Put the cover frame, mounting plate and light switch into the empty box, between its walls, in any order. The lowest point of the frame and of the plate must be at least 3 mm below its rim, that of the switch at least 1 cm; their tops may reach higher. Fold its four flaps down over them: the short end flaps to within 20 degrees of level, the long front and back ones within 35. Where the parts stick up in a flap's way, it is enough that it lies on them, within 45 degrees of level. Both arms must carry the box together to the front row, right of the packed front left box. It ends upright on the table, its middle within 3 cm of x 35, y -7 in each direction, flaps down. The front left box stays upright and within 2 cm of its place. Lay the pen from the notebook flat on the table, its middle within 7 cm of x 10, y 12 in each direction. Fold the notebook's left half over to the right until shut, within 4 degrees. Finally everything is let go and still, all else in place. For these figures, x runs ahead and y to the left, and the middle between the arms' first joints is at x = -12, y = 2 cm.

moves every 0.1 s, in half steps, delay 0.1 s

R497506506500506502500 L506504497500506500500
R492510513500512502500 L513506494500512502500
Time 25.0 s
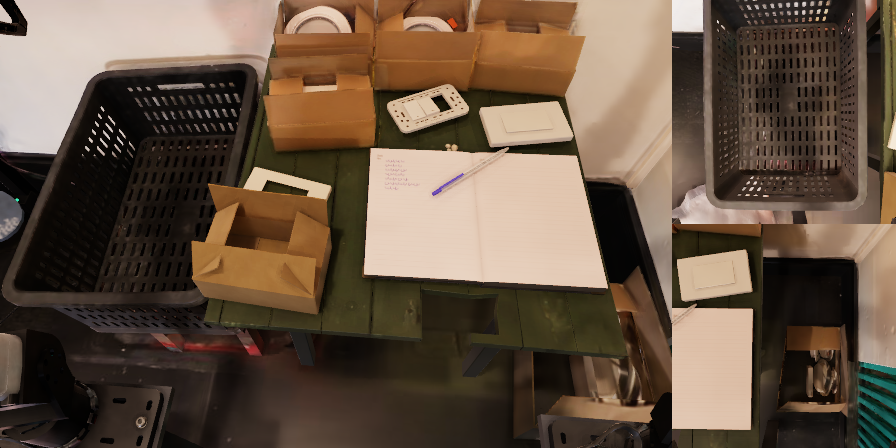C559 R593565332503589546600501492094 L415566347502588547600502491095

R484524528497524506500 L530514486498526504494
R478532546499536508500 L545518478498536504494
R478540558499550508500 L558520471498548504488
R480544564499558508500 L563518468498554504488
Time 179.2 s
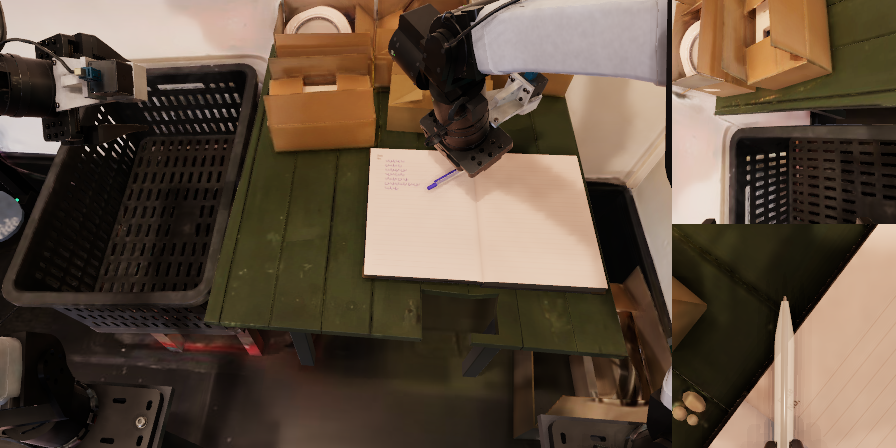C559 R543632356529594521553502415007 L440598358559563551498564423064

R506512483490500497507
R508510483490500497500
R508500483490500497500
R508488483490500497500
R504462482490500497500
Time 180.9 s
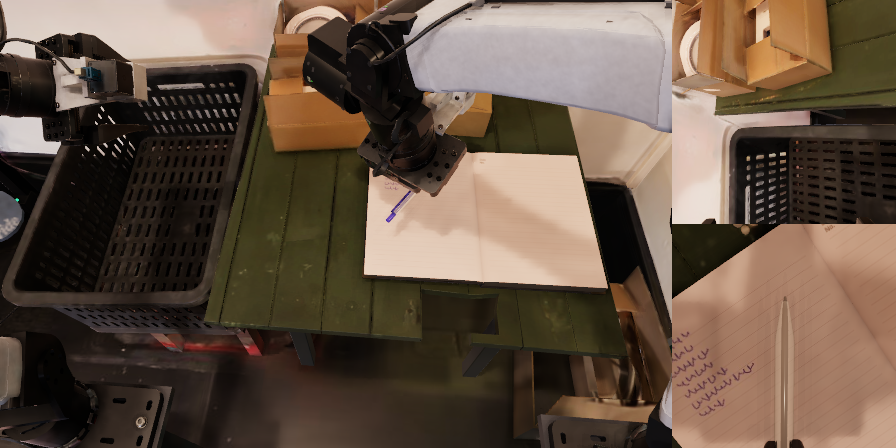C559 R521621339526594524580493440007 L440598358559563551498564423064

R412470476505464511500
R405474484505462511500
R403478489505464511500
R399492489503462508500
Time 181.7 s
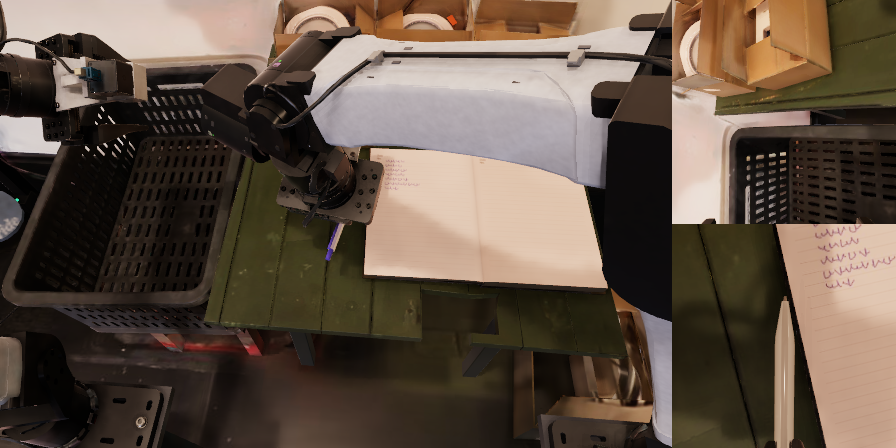C559 R496621331516594531596493473007 L440598358559563551498564423064

R400494491501464510500
R405504488501464510500
R411508488501466510500
R426504494501474510500
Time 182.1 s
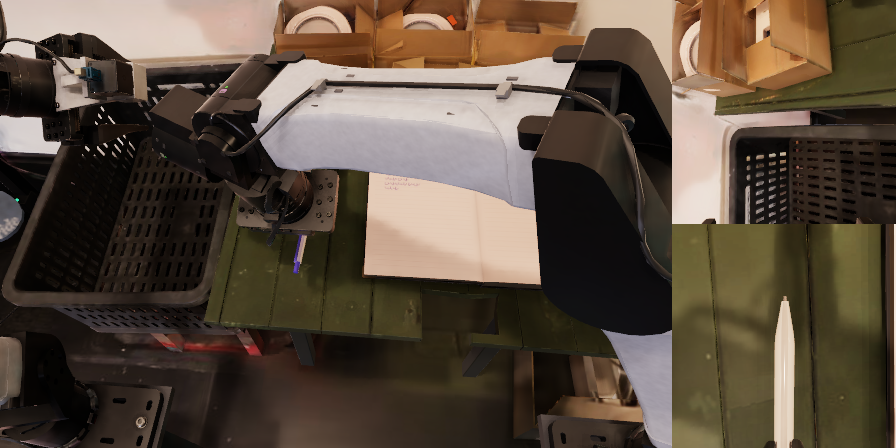C559 R485624329511594533599492490007 L440598358559563551498564423064

R436510498500480512500
R445514501500484512500
R451512502500488514500
R458514501502490514500
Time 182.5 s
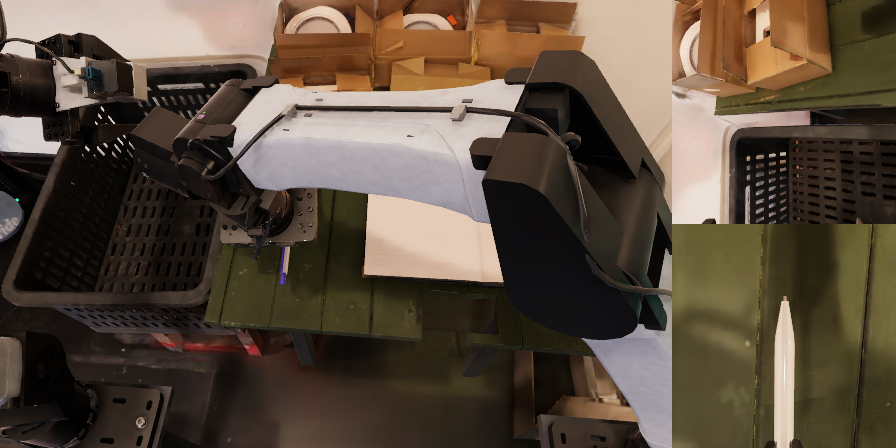C559 R480629328509594533600492497007 L440598358559563551498564423064

R462512499502492512500
R468514500500494512500
R470512500501494510500
R474512501501496510500
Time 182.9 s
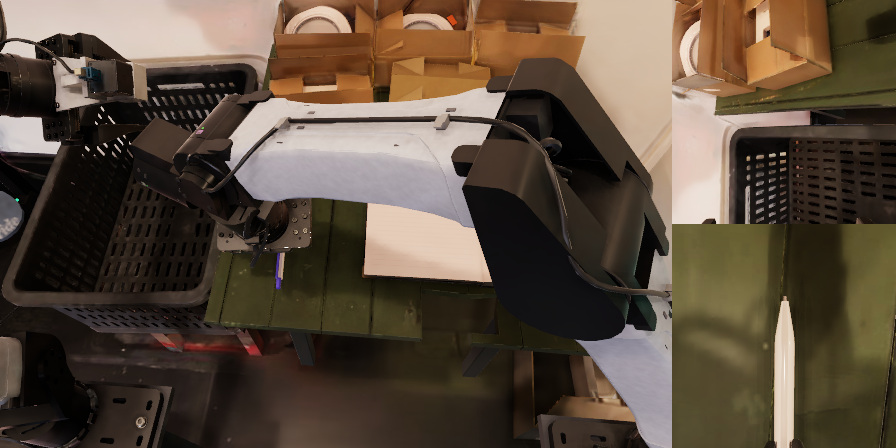C559 R478632328507594533600494499007 L440598358559563551498564423064

R476514499501496510500
R476514499501496510500
R474510501501496510500
R472502500501496510500
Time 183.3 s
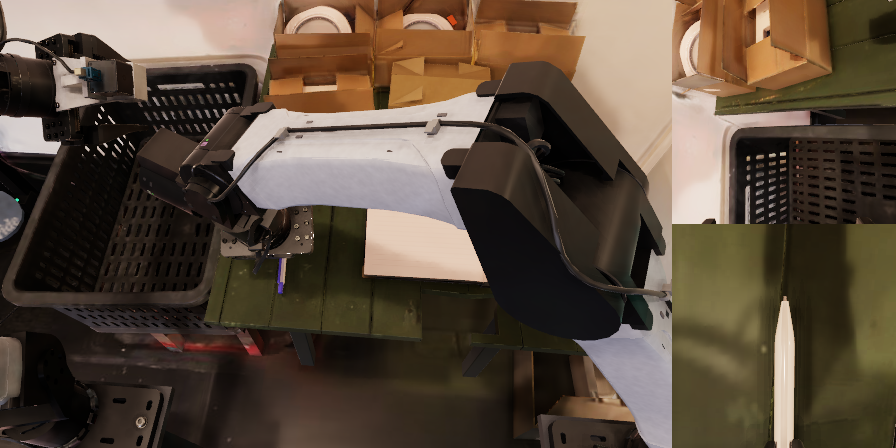C559 R479635328507594533600493499007 L440598358559563551498564423064

R474498501501496510500
R476496499499496510500
R476494499499496510500
R478494499499496508500
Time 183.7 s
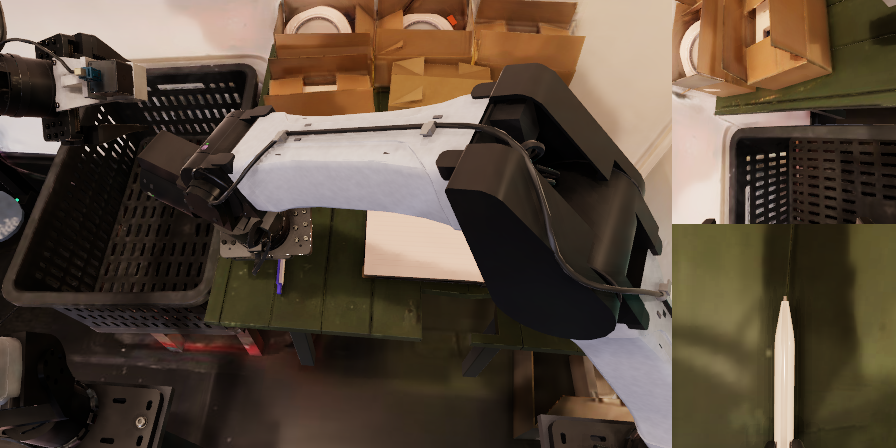C559 R478636328506594533600494499007 L440598358559563551498564423064

R478494499499496508500
R478494499499496508500
R478494499501496508500
R478492499501496508500
R478492499501496508500
R478492499501496508500
R478492499501496508500
R478492499501496508500
R480492499499496508500
R484494500499498508500
R488492502499498506500
R490492503
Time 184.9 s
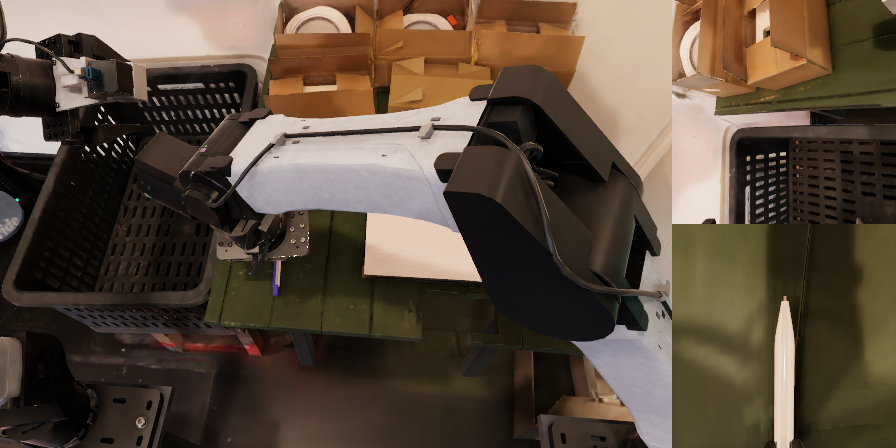C559 R476636328504594533600496501007 L440598358559563551498564423064

R492492503
R492492503
R492492503
R492492503
R494494503
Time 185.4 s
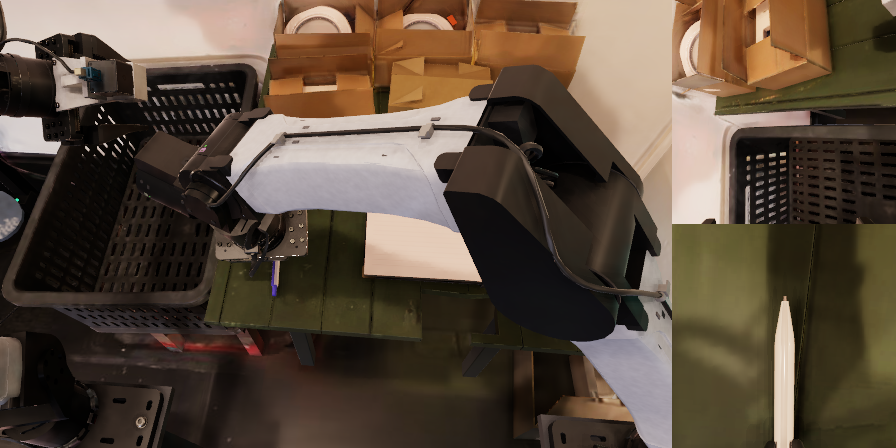C559 R476635328503594533600496501007 L440598358559563551498564423064

R496496501
R498496502
R498496502
R498496502
R498496502
R498496502
R498496502
hold
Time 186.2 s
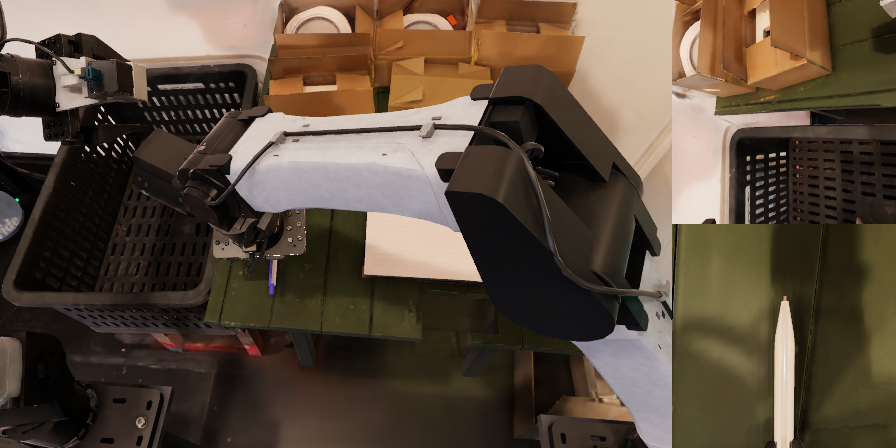C559 R475635328502594533600497501007 L440598358559563551498564423064

hold
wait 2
R502506500500502500504
R502512500
R502512500500502500521
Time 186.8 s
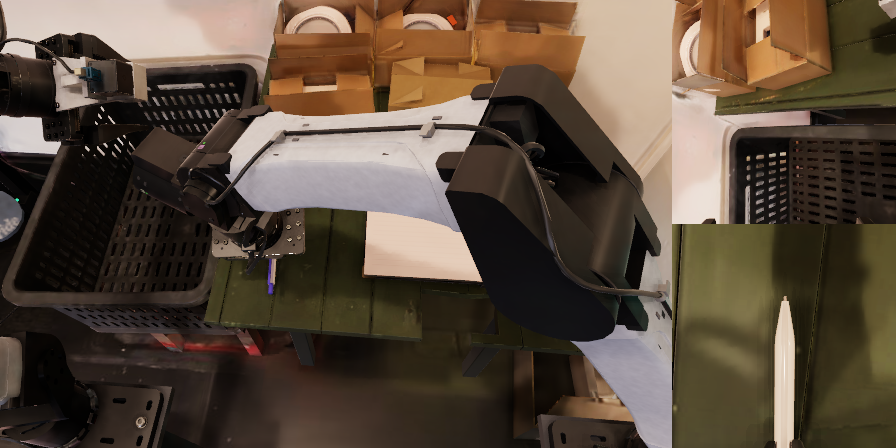C559 R475635328502594533600498501007 L440598358559563551498564423064

R502512500500502500521
R504512499500502498514
R506512499
R506512499
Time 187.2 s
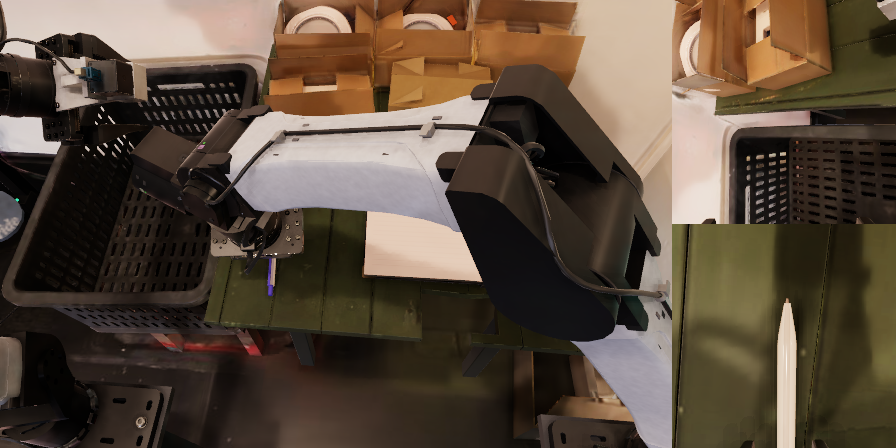C559 R475635329501594534600499501027 L440598358559563551498564423064

R506512499
R506500499
R506488499
R508460499
R510432499
R526416499500502502500
R542408499501502506500
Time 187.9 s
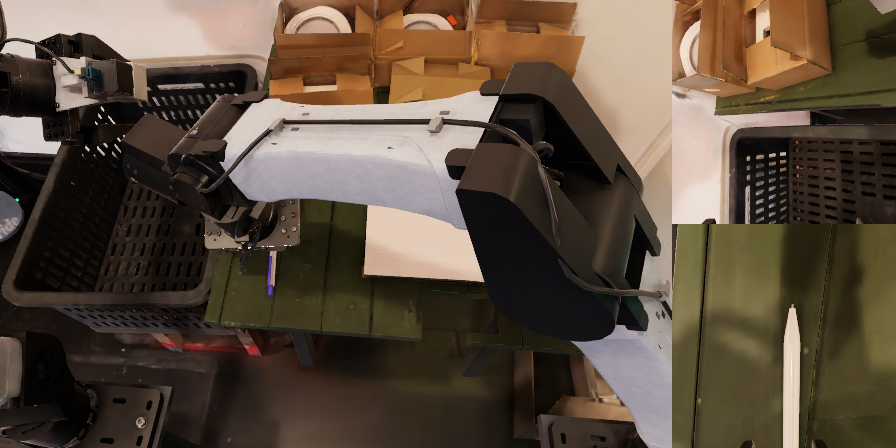C559 R474629329500594534600499501027 L440598358559563551498564423064

R545424498501502506500
R560432502502504512494 L509504495502504500500
R576446508504504517494 L519506492504508501500
R582460509504504519500 L524508489506508501500
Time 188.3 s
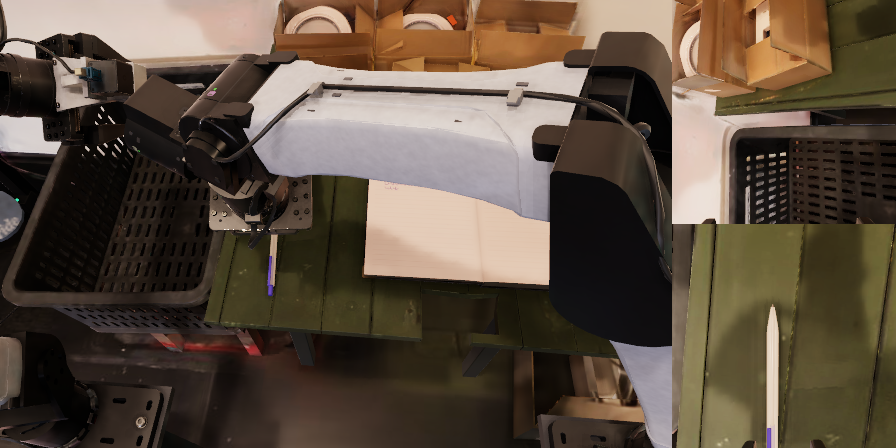C559 R482620328498594534600502500022 L441598358560562550497564423064

R575452516507504525492 L537512483512514500500
R564448518510504532494 L545516478516518500500
R568454517512504534500 L555516477520522501500
R548462516511502528500 L542508485516518500500
